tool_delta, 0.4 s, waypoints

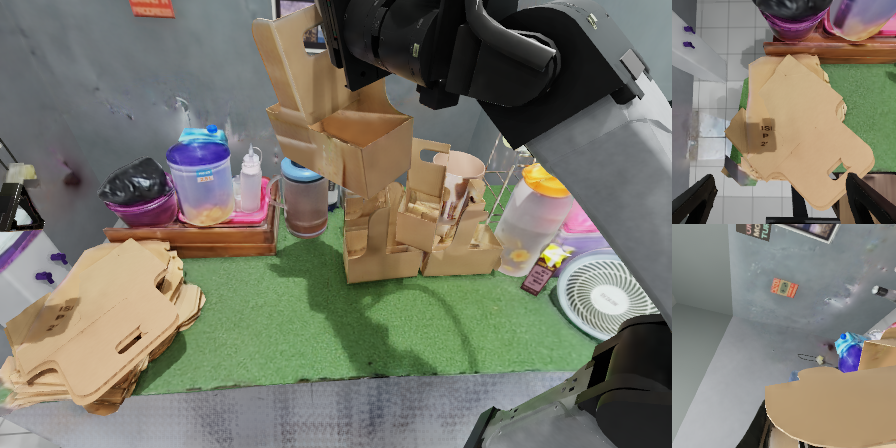R -7 60 407, -46 4 89, 25 96 8, 21. L -449 305 322, -6 87 48, 100 2 9, 93. Camera 629, 3 67 74, 100 -4 0

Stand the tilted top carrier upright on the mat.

R361579513497497507496
